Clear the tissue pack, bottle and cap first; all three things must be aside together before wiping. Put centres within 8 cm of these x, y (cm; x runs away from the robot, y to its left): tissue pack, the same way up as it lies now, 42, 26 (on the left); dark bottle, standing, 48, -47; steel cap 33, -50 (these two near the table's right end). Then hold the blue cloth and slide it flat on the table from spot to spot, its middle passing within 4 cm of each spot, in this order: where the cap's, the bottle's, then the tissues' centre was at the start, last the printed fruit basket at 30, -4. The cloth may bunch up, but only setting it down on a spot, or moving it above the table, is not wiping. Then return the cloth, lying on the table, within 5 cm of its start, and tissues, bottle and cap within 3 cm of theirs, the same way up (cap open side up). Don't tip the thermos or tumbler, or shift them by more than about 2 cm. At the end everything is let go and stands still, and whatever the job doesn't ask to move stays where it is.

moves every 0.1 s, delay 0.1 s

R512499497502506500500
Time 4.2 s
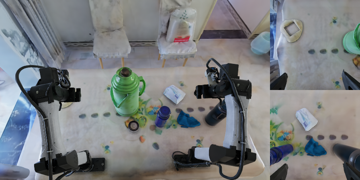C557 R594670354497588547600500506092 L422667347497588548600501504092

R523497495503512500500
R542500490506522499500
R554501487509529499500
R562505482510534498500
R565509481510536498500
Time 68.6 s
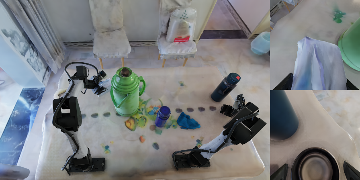C557 R667740363527573563592500461091 L449716392552571547564504423072

R499505500 L480504452494460499490
R500504500 L480503442494458499490
R500504500 L487506435494456499490
R499504501 L494510434495456499490
R499504501 L500518436495455499490
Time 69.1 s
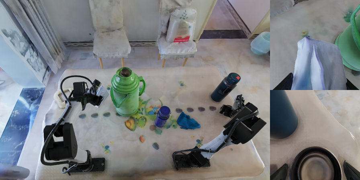C557 R667741363526574562592500461091 L447714370530572563590501456072

R500502500 L500522441496454499490
L499523450497454500490
L498521455498455501490
L496518462499457502490
L495514468501459503490
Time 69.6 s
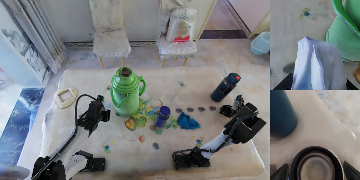C557 R667741363526574562592500461091 L457720346506576565600497494072

L495509474503461504490
L497506477504463504490
L500501484507465503490
L505493490511467501490
L508494491512469501490
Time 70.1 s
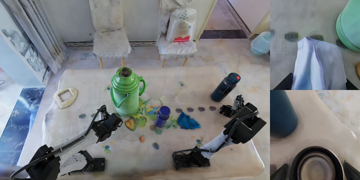C557 R667741363526574562592501461091 L462725331479580556596505529072

L510497490512470501490
L511503492512473500490
L512506494513475499490
L507513497512480500490
L504518499511485501490
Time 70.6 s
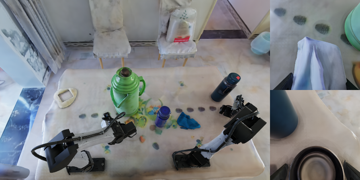C557 R667741363526574562592501461091 L467729325465579551585504552072

L499517503509491502490
L497515505508495503490
L493509505507497505490
L489507503505499507490
L489505502504500507490
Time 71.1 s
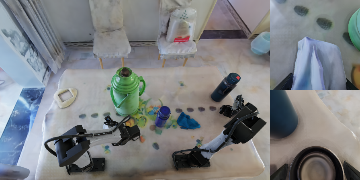C557 R667741363526574562592501461091 L469733325464578551580498560072

L489505502503500507490
L489505502503500507490
L490505502503500507490
L491504501503500506490
L494503500501500504490
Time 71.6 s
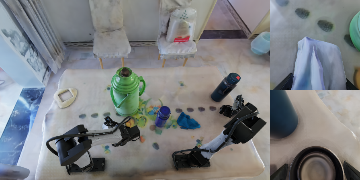C557 R667741363526574562592501461091 L468734326460574554580500559072

L496502499
L498502499
L498501499
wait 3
R500500501500500499460 L500501500500500500521
R500500500500500500460 L500501500500500500521
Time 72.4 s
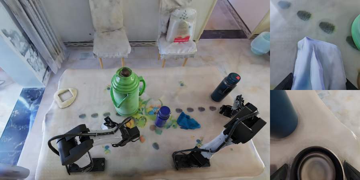C557 R667741363526574562592501461070 L467735326459573554580501560084

R501500500500500500476 L500500500500500500515
R501500500500500500477 L503498501
R500500500500500500477 L503498501
L503498501
L503498501
L503498501
R498483500 L505486503
R496466499500499500490 L507474505
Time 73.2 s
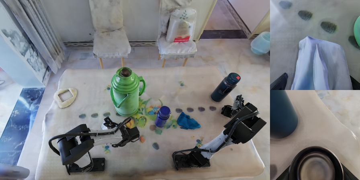C557 R667741363526574562592501461070 L466734325458573553580503560091

R484452494500497499490 L508460507
R476439493503494495490 L506453507502501496500
R459435491506490493490 L497449508501503495500
R438445486506486494490 L487448509500504496500
R422461484503483497490 L476454513498507497500
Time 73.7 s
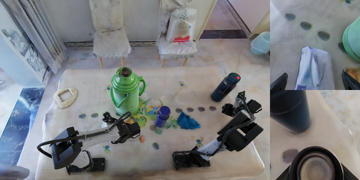C557 R654724358521575562594501467070 L465717327460574554580500560091

R419469486502483498490 L469462516496509498500
R421467491503483498490 L463474517494512500500
R422465493503484498490 L461482517493515501500
R424465494503484498490 L459491516492518502500
R425467493502486499490 L456500512490519504500
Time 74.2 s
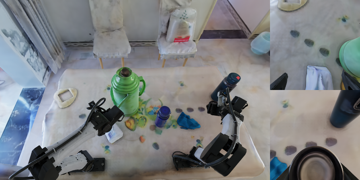C557 R615709356502574567600501497070 L447704337469577556582492556091

R427468491501488499490 L455505510489521504500
R429465491502489499490 L456506511489523504500
R433457493504491499490 L456504510489525503500
R435452494505492499490 L457502510490526502500
R435453491505492499490 L466501511492524500500
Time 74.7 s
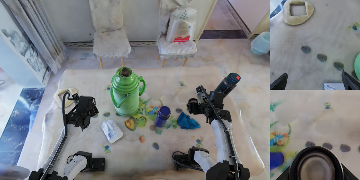C557 R584699354485576563598501521070 L425704343472581552588499548091

R435456488504492499490 L475497514495523500500
R437462482504493500490 L490493514499519499500
R439467480504494500490 L499490512502514500500
R439478475503494500490 L504490509503510500500
R439484472503495501490 L503491508503506500500
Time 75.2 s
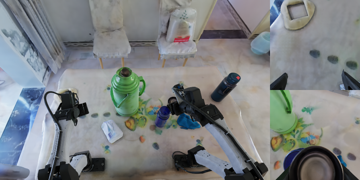C557 R550687345469576558588500547070 L418706345481584550594501534091

R440494470503495501490 L501491507503504500500
R441501471504496502490 L500491507503503500500
R445511476504497502490 L500493505502502500500
R448519479504497502490 L500496503
R455539484503494501490
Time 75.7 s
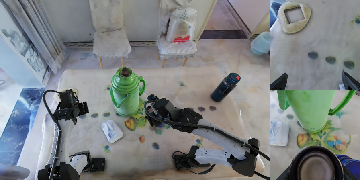C557 R520691332457574552578501563070 L419704346483583553595500531091

R459557488502490499490
R470572496501485496490
R475579500501480495490
R483580502500477495490
R490580504500477494490
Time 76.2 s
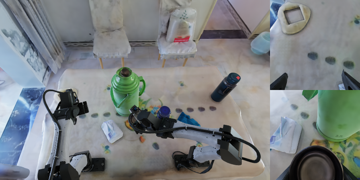C557 R501718332445571544564502577070 L419704346483583553595500530091

R498567502500482495490
R502555498500486495490
R504536497500492497490
R504523498500495498490
R505512499
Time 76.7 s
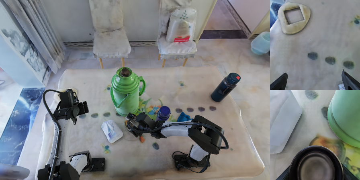C557 R499739333442574534550500586070 L419704346483583553595500531091

R506505501
R506503502
R506502502
R506502502
R506502502
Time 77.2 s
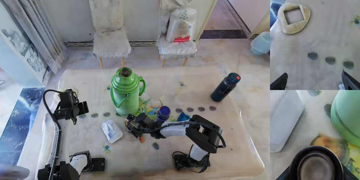C557 R500740332441574533549500587070 L419704346483583553595500531091

R505501502
R502499502
R501498501
R500497501
R500498501
R500497501
R500498501
R500498501
R499498501
R499498500
R499498500
R499498500
R499498500
R499498500
R499498500
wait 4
R500499500500500500523
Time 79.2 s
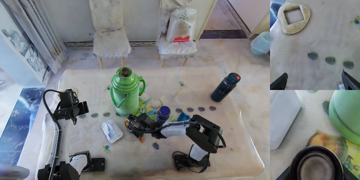C557 R501741333442574533550500587070 L419704346483583553595500531091

R500499500500500500523
R500500500500500500517
hold
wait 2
R503488498
R506475496
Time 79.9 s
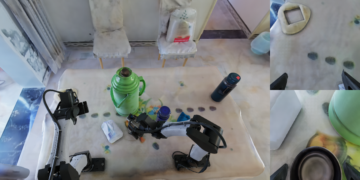C557 R502740332443575533550500587091 L419704346483583553595500531091

R502459495501502502500
R493449495503504504500
R476450493503509505500
R463454490503513504500
R448463488502519504500
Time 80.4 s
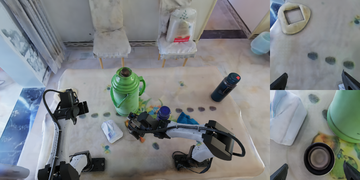C557 R499724328443574535552499585091 L419704346483583553595500531091

R440471490502525503500
R446485493501526502500
R456490496501525502500
R471492504501521501500
R477492508501516501500
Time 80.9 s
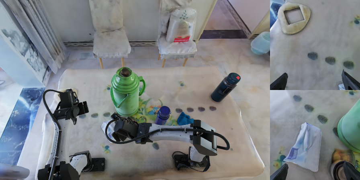C557 R477715324453574548571499570091 L419704346483583553595500531091

R476494511501515501500
R471495509501514500500
R473504506501512500500
R478510504501510500500
R488511502501507499500
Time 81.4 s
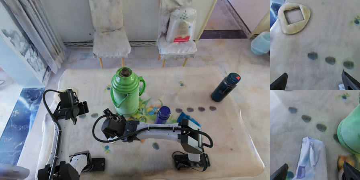C557 R469713327459574554579500561091 L419704346483583553595500531091

R493509500501505499500
R495505499501503500500
R495504498
R495504498
R495504498
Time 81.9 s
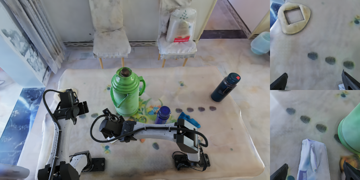C557 R468715327461574555581500558091 L419704346483583553595500531091

R496504499
R499504500
hold
hold
hold
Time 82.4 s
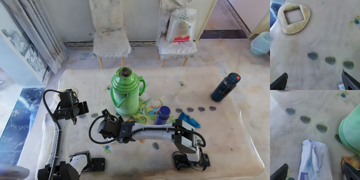C557 R467716327462574556582499557091 L419704346483583553595500531091

hold
R500509499500498499500
R500518498500496499500
R500535498500496499500
R505553497499496496500
R508557496499496494500
R509552496499496493500
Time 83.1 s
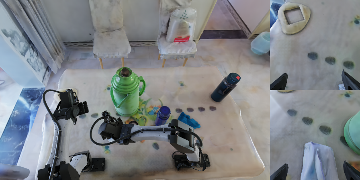C557 R465725328458571557581501558091 L419704346483583553595500531091

R508539496499497495500
R507531496499497496500
R507522496499497496500
R508517496498497496500
R507512497499497497500
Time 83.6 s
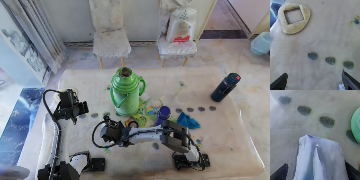C557 R465734328459572556581500559091 L419704346483583553595500531091

R507511497499497497500
R507511497499497497500
R507511497498497497500
R505508497499498498500
R502504499
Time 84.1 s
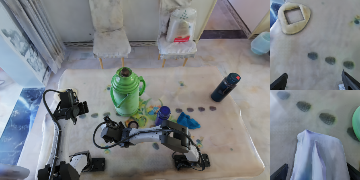C557 R467736327460573555580499560091 L419704346483583553595500531091

hold
hold
hold
hold
hold
R501499501500500500462
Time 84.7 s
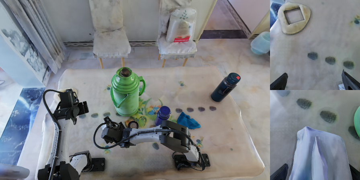C557 R467737327460574554579499561091 L419704346483583553595500531091

R501499500500500500462
R501499500500500500479
R500499500500500500480
R500499500500500500480
R500499500500500500480
R502482500
R503465499
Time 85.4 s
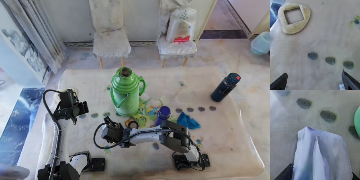C557 R467737326460574554579499561074 L419704346483583553595500531091

R512441495
R518422491500500504490
R526406490501500510490
R534402488502499512490
R545413493502499511490
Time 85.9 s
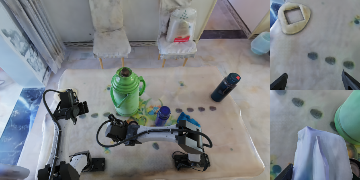C557 R483711322462576553578496562074 L419704346483583553595500531091

R554431499501499506490
R556443511500498503490
R556447521500497503490
R557449533501497503490
R556451535501495503490
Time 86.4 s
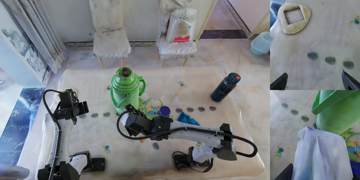C557 R505690327460575553579498562074 L419704346483583553595500531091

R552458540501493502490
R547461543501491502490
R542466549502489503490
R539471552503487505490
R538478555503485505490
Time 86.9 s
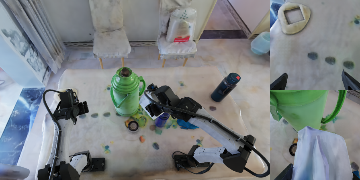C557 R531682349462577552580499560074 L419704346483583553595500531091

R534483557503484504490
R529493556503483504490
R528502553503484503490
R526514545504486504490
R523521542505488505490
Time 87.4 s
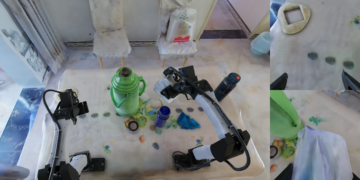C557 R551686373458577548575501566074 L419704346483583553595500531091

R523540534504490504490
R525563528501492503490
R529574526499493502490
R531573526498495502490
R531566527499496503490
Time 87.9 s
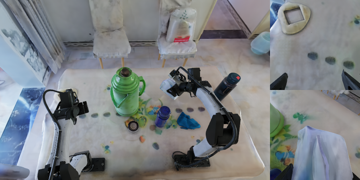C557 R565711388455575548572499569074 L419704346483583553595500531091

R529562526500496503490
R519553518500496503490
R510546510500496503490
R501530503500496504490
R498519500500497504490
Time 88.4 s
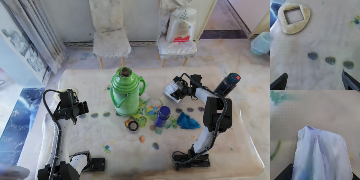C557 R574734395455575547571499570074 L419704346483583553595500531091

R498508500500498504490
R498502501501498503490
R499500501501499503490
R499500501500499503490
R499500500500499503490
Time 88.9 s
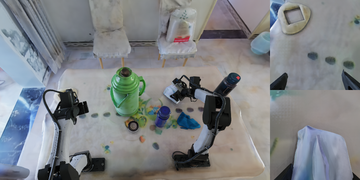C557 R574736395454575547571499571074 L419704346483583553595500531091

R499499501500499503490
R499500501500499503490
hold
R499499501
R499498502
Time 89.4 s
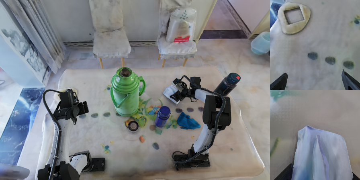C557 R574737395451574547570501571074 L419704346483583553595500531091

R500498502
R500499502
R500498502
R500498502500500500519
R500498502500500500519
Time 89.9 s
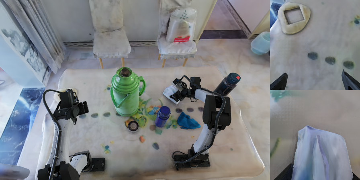C557 R574736395451574547570501572085 L419704346483583553595500531091

R500498502501500500513
hold
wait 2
R503487503
R505474505
R506459505501501499500
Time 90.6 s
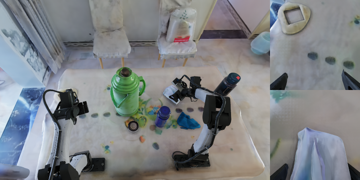C557 R574734395451575544570504571091 L419704346483583553595500531091

R506447504503502499500
R512432500504507499500
R519421498506512498500
R537424493505523498500
R551435488504531497500
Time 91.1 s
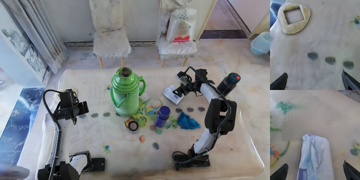C557 R579713394455574549576503565091 L419704346483583553595500531091

R563448486500539497500
R568456486498542498500
R571456490497543498500
R572451493499543498500
R575445495500543498500
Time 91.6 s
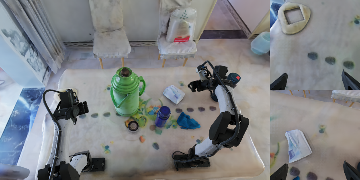C557 R608694389487577562598502517091 L419704346483583553595500531091

R577442493500544498500
R581447496500544498500
R583460499498543498500
R583481504496540500500
R581490507496537500500
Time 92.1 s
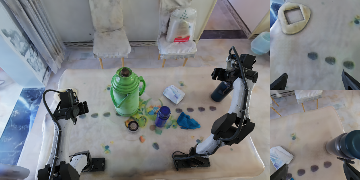C557 R636675388517577561596501472091 L419704346483583553595500531091

R564500507498528499500
R547507506499521499500
R525506501499513499500
R514501499499509499500
R508497497500506498500
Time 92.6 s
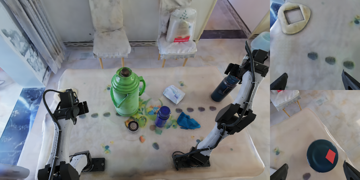C557 R653676391529579554587502451091 L419704346483583553595500531091

R506497496500505498500
R505499495499504498500
R505499495499504498500
R504499496499503499500
R503499497
